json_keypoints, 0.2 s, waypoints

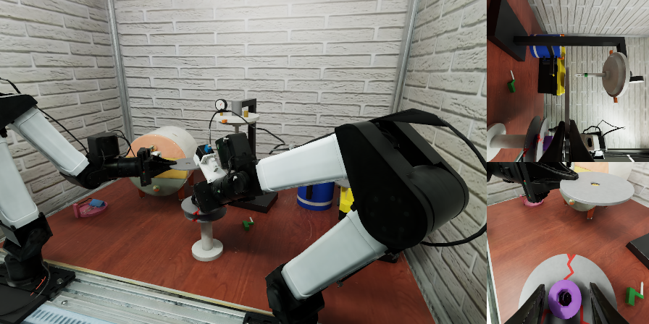R 206 -50 163, 49 72 -50, 83 -56 0, 47. L 307 92 203, 44 -90 0, 1 0 100, 4. Camera -350 -300 462, 92 24 -32, 25 -97 0
{"right": {"points": [146.7, -135.5, 222.9, 178.1, -30.7, 163.3, 233.6, -68.7, 163.6]}, "left": {"points": [254.0, 199.9, 203.0, 307.2, 92.3, 214.5, 306.9, 92.2, 190.6]}}

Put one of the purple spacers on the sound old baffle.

{"right": {"points": [146.8, -135.5, 222.8, 178.3, -30.8, 163.1, 233.4, -68.5, 163.4]}, "left": {"points": [254.0, 199.9, 203.0, 307.2, 92.3, 212.5, 307.0, 92.2, 192.5]}}
